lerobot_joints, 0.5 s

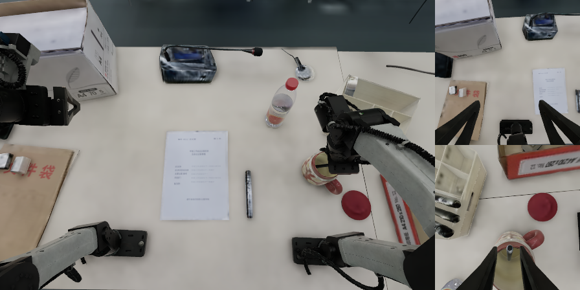R joints 11 87 60 -68 26 106, 240 -339 109, 0 -45 -89, -100 5 -2, 36. L joints 12 77 99 -84 5 11, 273 352 323, 48 1 -88, 0 -100 -1, 94. Camera 54 2 728, 34 2 -94, 4 -100 0
{"right_j1.pos": 11.2, "right_j2.pos": 87.1, "right_j3.pos": 59.8, "right_j4.pos": -68.4, "right_j5.pos": 26.3, "right_j6.pos": 105.5, "right_grip.pos": 38, "left_j1.pos": 11.7, "left_j2.pos": 76.6, "left_j3.pos": 99.1, "left_j4.pos": -84.3, "left_j5.pos": 5.2, "left_j6.pos": 10.8, "left_grip.pos": 100}

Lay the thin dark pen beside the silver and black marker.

{"right_j1.pos": 11.2, "right_j2.pos": 86.9, "right_j3.pos": 59.8, "right_j4.pos": -68.4, "right_j5.pos": 26.1, "right_j6.pos": 105.5, "right_grip.pos": 0, "left_j1.pos": 11.7, "left_j2.pos": 76.6, "left_j3.pos": 99.1, "left_j4.pos": -84.3, "left_j5.pos": 5.2, "left_j6.pos": 10.8, "left_grip.pos": 100}
